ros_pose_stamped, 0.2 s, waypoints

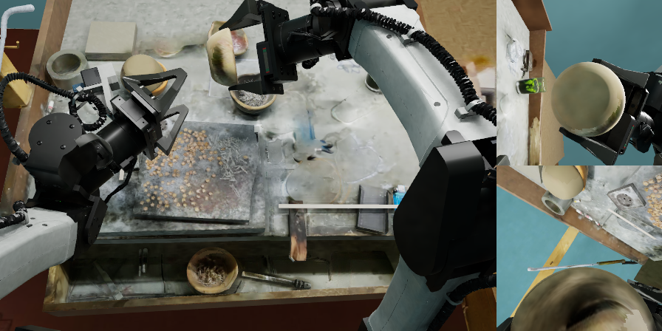R 419 -14 232, 19 81 -56, -84 -16 -52, 85. L 355 64 224, 71 -70 3, -10 -6 99, 93. Camera -3 -1 703, 45 -6 -89, -3 -100 6
right_pose: {position: {x: 0.4192, y: -0.0137, z: 0.2322}, orientation: {x: -0.747, y: 0.470, z: 0.153, w: 0.446}}
right_gripper: {position: 0.0848}
left_pose: {position: {x: 0.3548, y: 0.0643, z: 0.2236}, orientation: {x: 0.655, y: 0.233, z: 0.315, w: 0.646}}
left_gripper: {position: 0.0932}

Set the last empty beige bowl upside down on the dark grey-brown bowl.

right_pose: {position: {x: 0.4109, y: -0.0012, z: 0.2418}, orientation: {x: -0.735, y: 0.462, z: 0.196, w: 0.456}}
right_gripper: {position: 0.0736}
left_pose: {position: {x: 0.3538, y: 0.0644, z: 0.2368}, orientation: {x: 0.639, y: 0.215, z: 0.330, w: 0.661}}
left_gripper: {position: 0.0940}
